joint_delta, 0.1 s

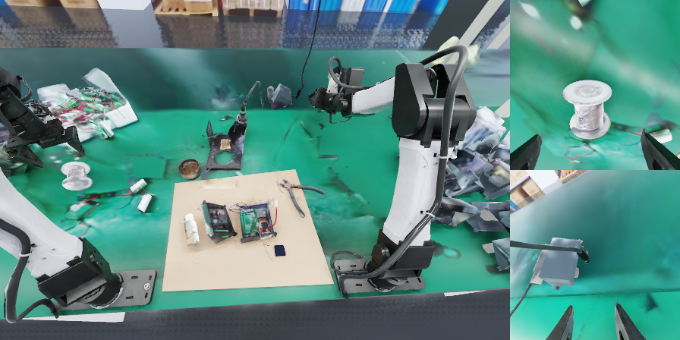R joints -1 128 82 15 -16 20, 599 -275 73, 83 26 -49, 4 -90 -43, 37. L joints 30 110 93 -74 2 6, 310 491 105, -1 -3 -100, 41 -91 2, 92. Camera -83 -2 552, 59 -5 -80, -5 -100 2

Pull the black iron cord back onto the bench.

R504526535517493519499 L506515524506494495500
